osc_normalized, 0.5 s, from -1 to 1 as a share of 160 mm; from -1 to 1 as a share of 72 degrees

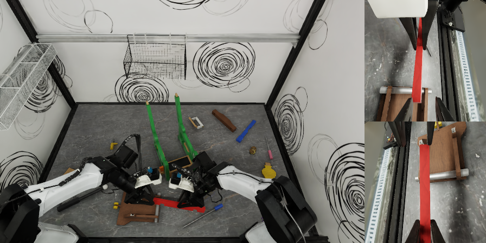R 145 -56 82, -29 71 -65, 91 0 -40, 12. L 149 53 118, -26 -70 -67, -93 0 37, 31. Camera -125 -53 897, 64 -1 -77, -1 -100 1

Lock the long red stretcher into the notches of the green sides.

[-0.002, 0.001, 0.001, -0.003, -0.002, 0.003, 1.00, -0.002, -0.009, -0.009, 0.000, 0.000, 0.000, 0.31]
